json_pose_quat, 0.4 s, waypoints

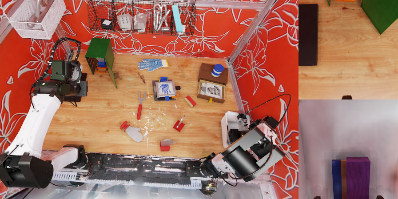R 162 -467 32, 23 -1 -97, -8 -100 -1, 55. L 295 310 217, 58 1 -82, 2 -100 0, 0. Camera -118 -13 857, 50 1 -86, 6 -100 2
{"right": {"position": [0.162, -0.467, 0.032], "rotation": [0.001, 0.992, -0.040, 0.116], "gripper": 0.055}, "left": {"position": [0.295, 0.310, 0.217], "rotation": [0.002, -0.953, -0.009, -0.302], "gripper": 0.000}}

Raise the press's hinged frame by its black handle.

{"right": {"position": [0.164, -0.461, 0.115], "rotation": [-0.017, 0.987, -0.081, 0.140], "gripper": 0.049}, "left": {"position": [0.295, 0.310, 0.216], "rotation": [0.004, -0.953, -0.009, -0.303]}}
